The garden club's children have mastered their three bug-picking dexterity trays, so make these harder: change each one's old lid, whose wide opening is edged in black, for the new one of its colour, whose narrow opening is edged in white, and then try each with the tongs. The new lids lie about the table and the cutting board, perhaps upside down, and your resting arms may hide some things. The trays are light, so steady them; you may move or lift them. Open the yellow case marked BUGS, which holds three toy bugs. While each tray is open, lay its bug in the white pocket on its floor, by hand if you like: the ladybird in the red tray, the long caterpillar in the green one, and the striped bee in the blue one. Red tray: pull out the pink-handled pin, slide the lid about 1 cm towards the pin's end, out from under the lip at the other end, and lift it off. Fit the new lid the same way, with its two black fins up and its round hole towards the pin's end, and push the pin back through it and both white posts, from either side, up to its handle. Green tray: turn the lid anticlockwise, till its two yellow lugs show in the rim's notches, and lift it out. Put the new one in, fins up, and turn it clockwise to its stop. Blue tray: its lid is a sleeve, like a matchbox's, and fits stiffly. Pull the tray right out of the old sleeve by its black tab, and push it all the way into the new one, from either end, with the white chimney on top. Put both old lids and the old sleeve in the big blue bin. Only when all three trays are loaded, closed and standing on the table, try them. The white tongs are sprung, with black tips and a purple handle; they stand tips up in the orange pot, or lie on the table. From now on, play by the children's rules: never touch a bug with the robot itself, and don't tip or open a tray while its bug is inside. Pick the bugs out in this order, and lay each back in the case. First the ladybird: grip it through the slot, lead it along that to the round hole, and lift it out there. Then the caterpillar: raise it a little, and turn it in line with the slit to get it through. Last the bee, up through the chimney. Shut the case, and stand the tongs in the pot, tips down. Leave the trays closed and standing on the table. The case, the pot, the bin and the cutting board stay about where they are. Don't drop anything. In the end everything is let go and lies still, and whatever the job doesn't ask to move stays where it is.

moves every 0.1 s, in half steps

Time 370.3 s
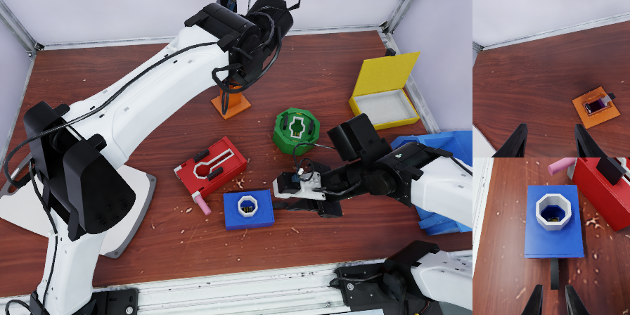C564 R528641290435576495491498600021 L487610358464564568593530521050

L575464537602444460500
L564478528592452461500
L552496521584458462500
L537520516572464467500
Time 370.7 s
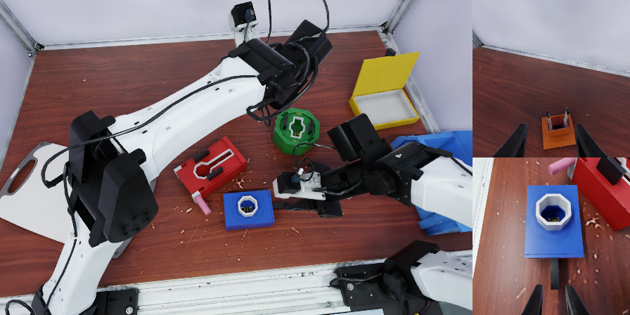C564 R528641290435576495491498600021 L498608360460542581590501544050

L529536513563470470500
L517556512551476477500
L507568511542480482500
L501546512531484487500
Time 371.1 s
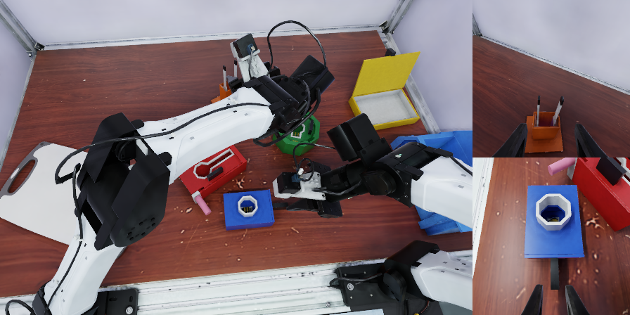C564 R528641290435576495491498600021 L501618359457532584585485550050

L501520512525486490500
L501498512521490494500
L499494510518490498500
L497498508514492499500
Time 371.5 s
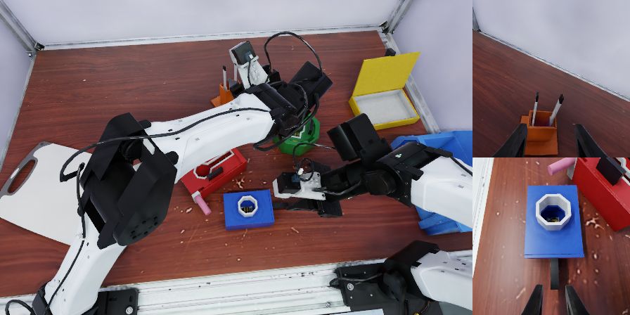C564 R528641291435576495491498600021 L501619360456529585584478551050

L495502506512492501500
L498504504508494503500
L498508502506496503500
L498506502
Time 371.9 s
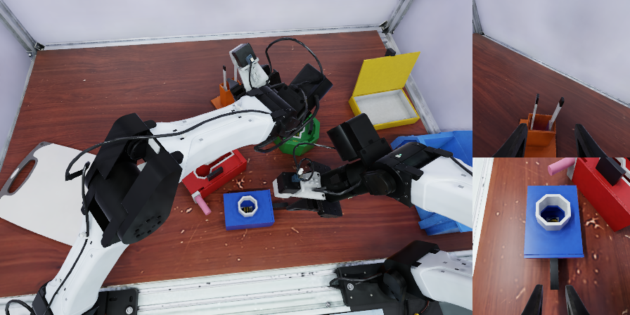C564 R528641291435576495491498600021 L501619361454525585582476552050

hold
hold
hold
hold
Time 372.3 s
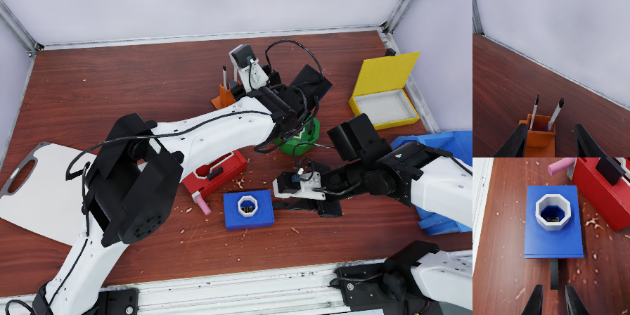C564 R528641291435576495491498600021 L501619361453524585582475552050

hold
L489514511491498511500
L482522522486496517500
L479526526486496519500
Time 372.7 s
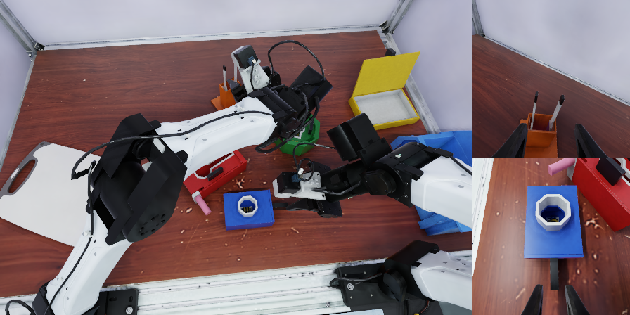C564 R528641291435576495491498600021 L501621362452525584583480553050

L475526528486496521500
L473520526488498519500
L482512524490498515500
L486506521493498511500
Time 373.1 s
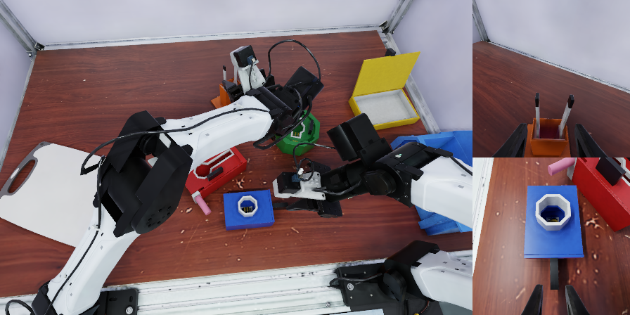C564 R528641291435576495491498600021 L498626365449525582583491554050

L490504519495498508500
L488504517495498508500
L486504517495498510500
L486506519493498509500
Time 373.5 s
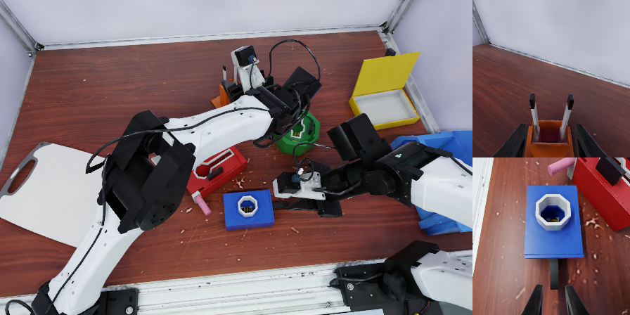C564 R528641291435576495491498600021 L497628366448525582584496554050

L488504519495498508500
L490500515
L491496511
L493494509
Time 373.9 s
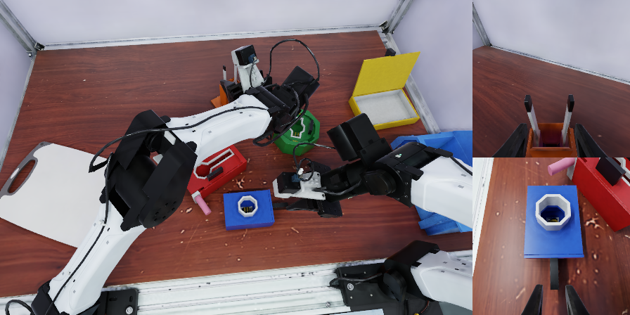C564 R528641291435576495491498600021 L496629367447526581584500554050

L493494509
L493494509
L493494509
L495494508
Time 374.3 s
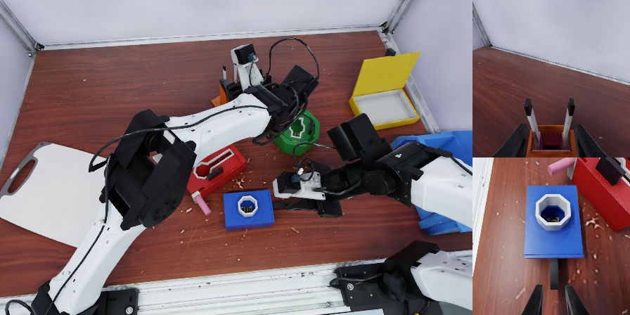C564 R528641291435576495491498600021 L496628368447525581584500555050

L497496506
hold
hold
hold
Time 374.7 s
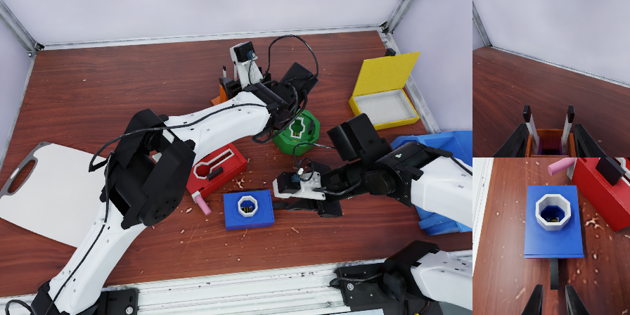C564 R528641291435576495491498600021 L496628368447525581583499555050

hold
L500500498500500500460
L500500498500500500460
L500500498500500498476
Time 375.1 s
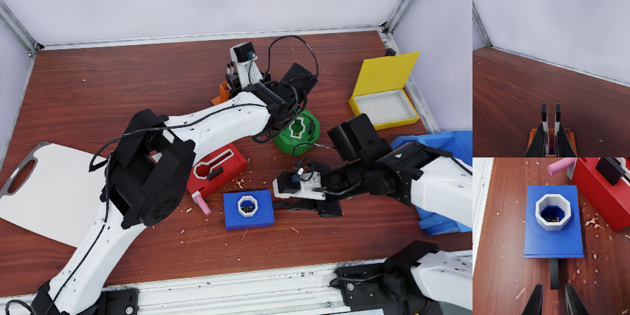C564 R528641291435576496491498600021 L496628368447525581583500555011

L500500498500500498495
hold
hold
hold
hold
